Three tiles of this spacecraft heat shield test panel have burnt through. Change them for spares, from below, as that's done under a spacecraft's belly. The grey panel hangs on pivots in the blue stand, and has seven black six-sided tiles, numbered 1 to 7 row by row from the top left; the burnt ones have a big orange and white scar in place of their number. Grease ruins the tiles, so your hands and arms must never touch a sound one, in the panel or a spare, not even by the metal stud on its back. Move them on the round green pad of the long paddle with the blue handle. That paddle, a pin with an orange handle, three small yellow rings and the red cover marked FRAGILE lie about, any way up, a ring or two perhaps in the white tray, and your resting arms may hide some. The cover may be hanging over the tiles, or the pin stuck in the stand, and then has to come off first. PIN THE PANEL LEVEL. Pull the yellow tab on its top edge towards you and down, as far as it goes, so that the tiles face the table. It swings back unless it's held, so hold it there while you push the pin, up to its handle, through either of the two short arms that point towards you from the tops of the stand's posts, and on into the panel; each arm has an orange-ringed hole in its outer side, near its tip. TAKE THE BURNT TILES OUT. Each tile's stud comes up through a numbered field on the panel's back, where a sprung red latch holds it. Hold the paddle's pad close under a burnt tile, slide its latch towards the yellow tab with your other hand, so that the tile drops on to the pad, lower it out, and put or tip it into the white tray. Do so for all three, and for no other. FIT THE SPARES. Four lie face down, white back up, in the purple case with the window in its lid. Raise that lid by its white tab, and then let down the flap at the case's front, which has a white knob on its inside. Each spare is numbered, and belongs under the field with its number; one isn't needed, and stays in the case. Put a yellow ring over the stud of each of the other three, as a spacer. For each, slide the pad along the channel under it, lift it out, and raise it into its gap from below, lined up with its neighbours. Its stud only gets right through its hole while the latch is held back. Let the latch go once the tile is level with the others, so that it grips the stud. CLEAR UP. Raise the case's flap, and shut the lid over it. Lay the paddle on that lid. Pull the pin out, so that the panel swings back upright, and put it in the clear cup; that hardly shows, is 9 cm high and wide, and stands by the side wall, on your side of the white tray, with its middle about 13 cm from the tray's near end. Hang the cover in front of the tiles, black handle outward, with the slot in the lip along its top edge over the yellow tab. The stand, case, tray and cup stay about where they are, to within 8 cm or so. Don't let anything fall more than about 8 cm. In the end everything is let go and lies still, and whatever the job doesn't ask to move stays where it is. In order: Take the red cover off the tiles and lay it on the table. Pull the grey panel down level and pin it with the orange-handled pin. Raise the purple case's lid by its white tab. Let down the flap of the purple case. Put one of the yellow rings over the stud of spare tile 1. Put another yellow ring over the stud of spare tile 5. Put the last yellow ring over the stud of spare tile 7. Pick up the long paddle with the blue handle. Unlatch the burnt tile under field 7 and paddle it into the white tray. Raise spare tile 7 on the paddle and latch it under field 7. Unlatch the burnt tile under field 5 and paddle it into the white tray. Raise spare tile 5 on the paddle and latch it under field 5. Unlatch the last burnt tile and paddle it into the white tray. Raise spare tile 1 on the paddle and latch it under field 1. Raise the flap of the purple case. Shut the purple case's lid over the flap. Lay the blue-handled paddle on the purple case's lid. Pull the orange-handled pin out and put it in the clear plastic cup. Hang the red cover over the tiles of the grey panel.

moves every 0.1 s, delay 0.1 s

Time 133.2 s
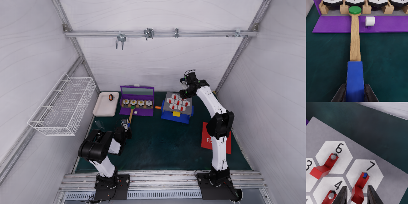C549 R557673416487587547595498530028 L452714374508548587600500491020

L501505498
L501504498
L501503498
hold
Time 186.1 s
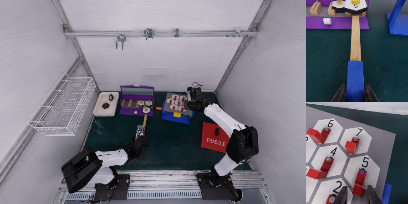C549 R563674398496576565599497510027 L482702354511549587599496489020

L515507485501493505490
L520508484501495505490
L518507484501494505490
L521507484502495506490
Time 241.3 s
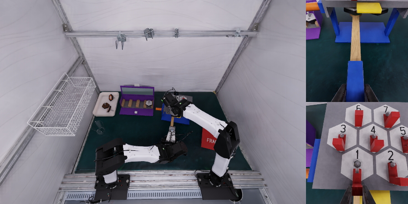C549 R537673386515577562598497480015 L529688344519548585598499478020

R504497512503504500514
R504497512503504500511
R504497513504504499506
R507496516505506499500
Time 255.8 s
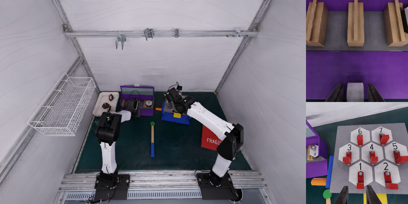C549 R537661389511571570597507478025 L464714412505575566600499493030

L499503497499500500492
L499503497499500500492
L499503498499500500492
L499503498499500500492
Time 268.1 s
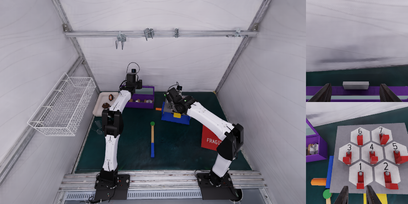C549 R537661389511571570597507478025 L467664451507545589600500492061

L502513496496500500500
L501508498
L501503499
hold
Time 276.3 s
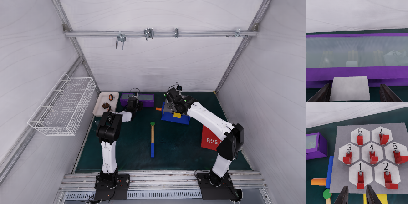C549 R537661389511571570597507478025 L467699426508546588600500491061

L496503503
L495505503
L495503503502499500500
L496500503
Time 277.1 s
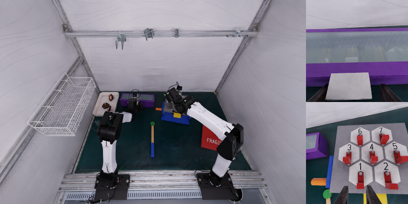C549 R537661389511571570597507478025 L467702426508546588600500491061

L496496503
L496497502
L497499501
hold
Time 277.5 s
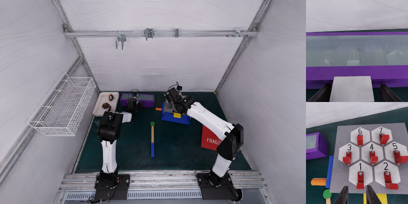C549 R537661389511571570597507478025 L466701427508545589600499492061

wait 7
L500496497499500500500
L501493494497501501500
L500482487498500501500
L500470480
L500460470500499500500
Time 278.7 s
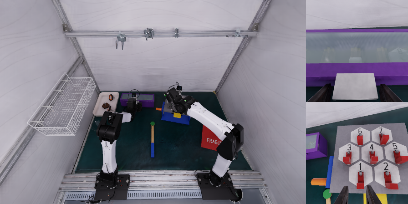C549 R537661389511571570597507478025 L465702425507547588600500492061

L501454464502498499500
L502463468502498499500
L510478465500497498500
L519491462499497498500
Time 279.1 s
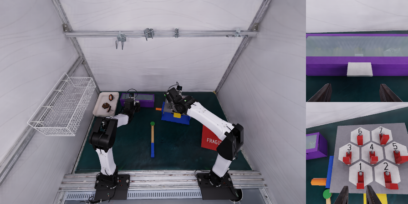C549 R537661389511571570597507478025 L463691417506545589600499494061

L521497463498498498500
L521494464499497498495
L519491465500496498495
L519492461500495498500
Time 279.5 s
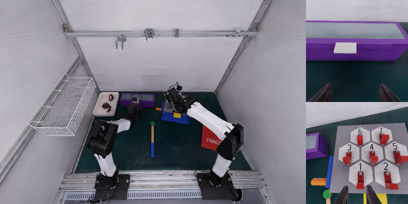C549 R537661389511571570597507478025 L470694405506548588600498494058

L521493459500496498500
L519495458499495498500
L517497458499495498500
L516498457499495498495
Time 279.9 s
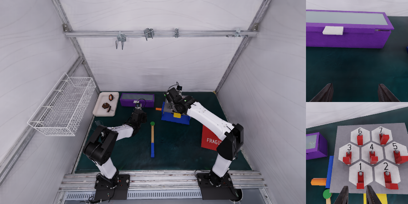C549 R537661389511571570597507478025 L478695393506549587600497495057

L514500457500495498495
L513501457500495498500
L512501457500495498500
L511500458500495498500
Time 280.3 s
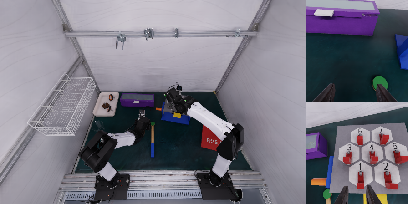C549 R537661389511571570597507478025 L484697379507550586600495495052

L510500458501495498500
L508501457501495498495
L507502456501496498495
L505502457501496498500
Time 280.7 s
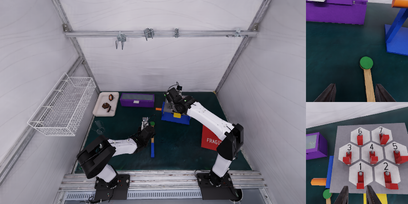C549 R537661389511571570597507478025 L491700366509550586600492494049

L504502457502496498495
L502503457503496498495
L501505457503496499500
L500504458503497498500
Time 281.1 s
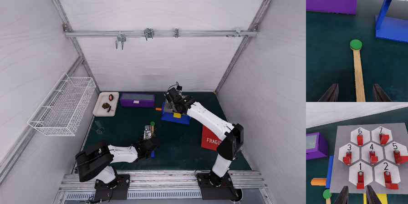C549 R537661389511571570597507478025 L496702352513549586599489491043

L499503459504497498500
L497504459504498498500
L496503463504498498500
L493503469504498499500
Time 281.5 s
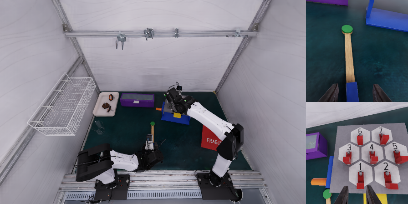C549 R537661389511571570597507478025 L500705338518547586598486487043

L491502475504498500500
L490503481504498501500
L490505486504498504500
L490507491504497506500
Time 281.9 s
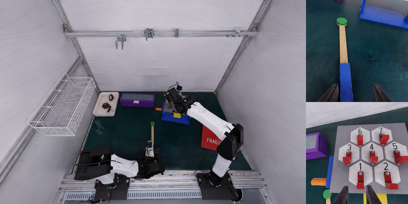C549 R537661389511571570597507478025 L502706329522545586597481485043

L491507493504497506500
L492503495504497505500
L494499500503497505500
L495498503503497505500
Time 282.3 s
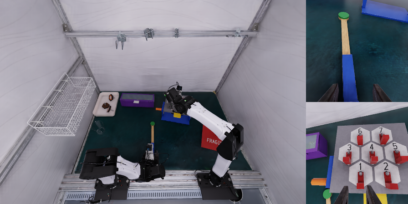C549 R537661389511571570597507478025 L501710327520546587598484486043

L496499506503497506500
L497500506503497507500
L498497505503497505500
L499494503503498504500
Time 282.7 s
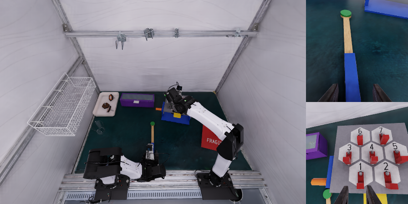C549 R537661389511571570597507478025 L500712328517547587598487488043

L498492502503499503500
L497493502503499503500
L496493501503499503500
L497493501503499503500
L497493501503499503500
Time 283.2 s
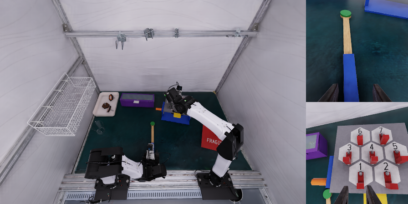C549 R537661389511571570597507478025 L501712328517547587598487488043

L498494501502499502500
L498496500
L499497500
L500498499
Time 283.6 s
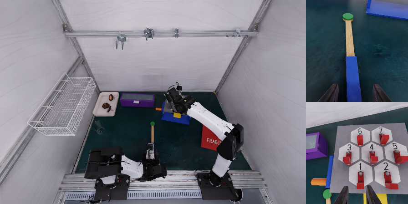C549 R537661389511571570597507478025 L500711329514545588599491489043

hold
hold
hold
hold
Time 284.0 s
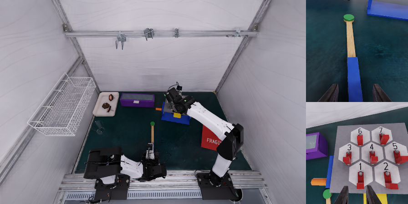C549 R537661389511571570597507478025 L499711329514545588599491489043

L503499505499501500500
L505497510498502501500
L505493523497501502495
L504491533495501503495
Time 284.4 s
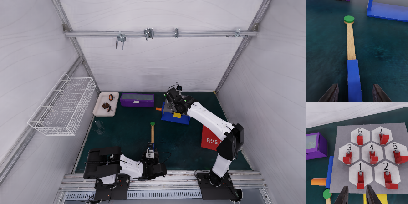C549 R537661389511571570597507478025 L499710331513545588599491490042

L506494525495502503500
L507494525495504503494
L506494528495504503495
L503492536495503502494
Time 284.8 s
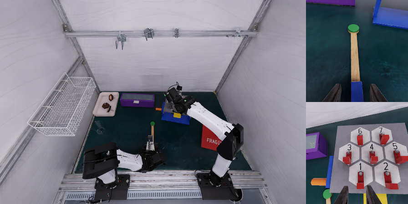C549 R537661389511571570597507478025 L498707341507547588600494495035

L502489540496503502494
L503489539496505501494
L503489539497506501495
L502490539497506501494
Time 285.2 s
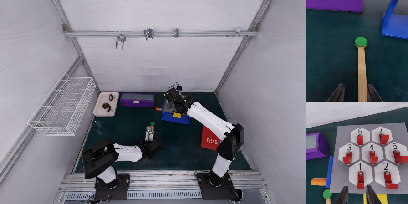C549 R537661389511571570597507478025 L495703354502550586600496500026

L502490540498507501494
L502491540498507501500
L500494541497508501494
L499497540497508501494
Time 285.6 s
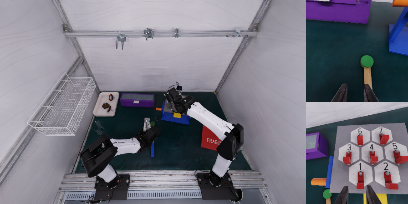C549 R537661389511571570597507478025 L492699366500551586600497502020

L499496540498508501500
L499497540498508501494
L498496541499509501495
L497496541499509501500
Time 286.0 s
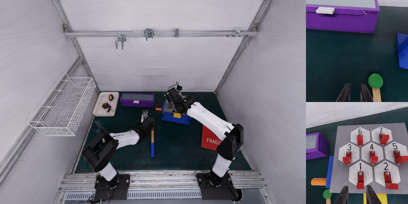C549 R537661389511571570597507478025 L486696381499553585600499502010

L495496541499509500500
L495496541499509500500
L495497540500509500500
L494498539500510501495
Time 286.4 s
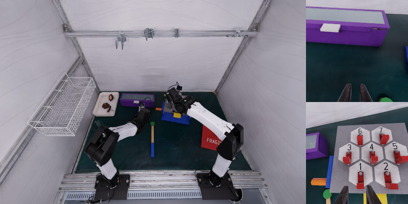C549 R537661389511571570597507478025 L481692394499552585600499501009

L493500539499510501495
L492499540500510500495
L491499540500510500500
L491501540500510500500
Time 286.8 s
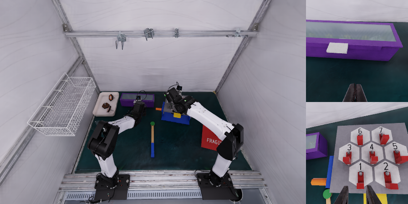C549 R537661389511571570597507478025 L475690407500552586600500500000

L491502539500510500500
L491501539502509500507
L491500539503509500500
L496502530503508500500
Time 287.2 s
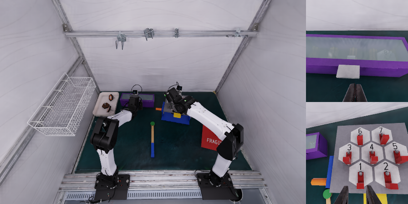C549 R537661389511571570597507478025 L468687419502550586600500498000

L499507522503507499500
L502513515503507499500
L504519512503506499500
L505522510503505498500
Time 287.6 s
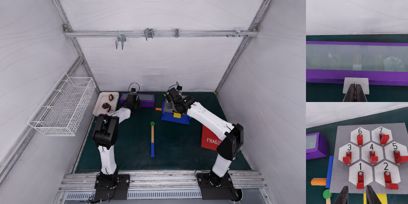C549 R537661389511571570597507478025 L465689424502550587600501497000

L507524506503505498500
L507527503503505499500
L507532500501505499500
L507534500499505499500
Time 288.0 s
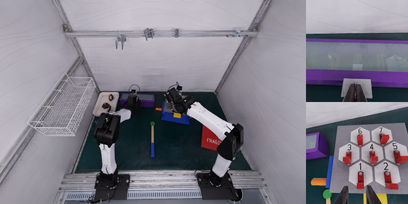C549 R537661389511571570597507478025 L465694425503549587600500497000

L507525500500505499500
L507518500500505499500
L507514500501505499500
L507514500500505499500
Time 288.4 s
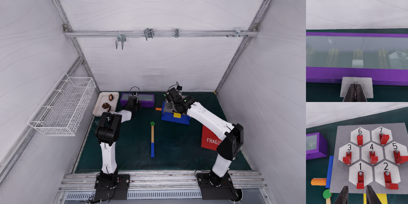C549 R537661389511571570597507478025 L465698425502549587600500497000

L506511496499505499500
L505508491498505500500
L504496485497504500500
L502485479497503500500
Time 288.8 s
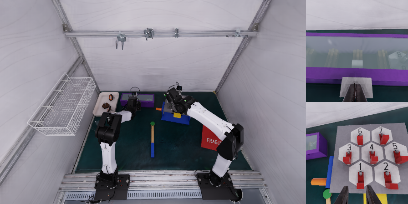C549 R537661389511571570597507478025 L465698425503549587600500497000

L505478472497502499514
L508472471500500498506
L517478467502500497500
L523488463502499496500
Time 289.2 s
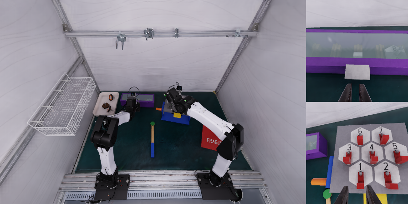C549 R537661389511571570597507478025 L465692418503551586600500496005

L521496468501498497506
L518498469501497497510
L516497469502496496508
L517497463502496496500
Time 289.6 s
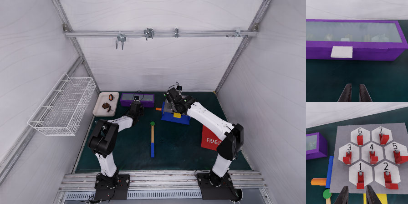C549 R537661389511571570597507478025 L472693406503553585600500496010

L512493475503497496500
L512493476504497496506
L512496473503497496506
L514500465502496496500
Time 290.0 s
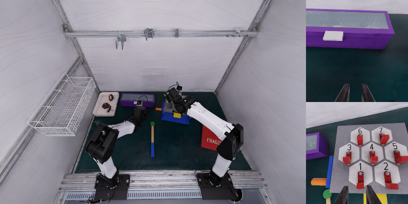C549 R537661389511571570597507478025 L478694397503553585600499497014

L513496475503498496500
L511496475503497496507
L510499471502497496507
L512501463502497497500
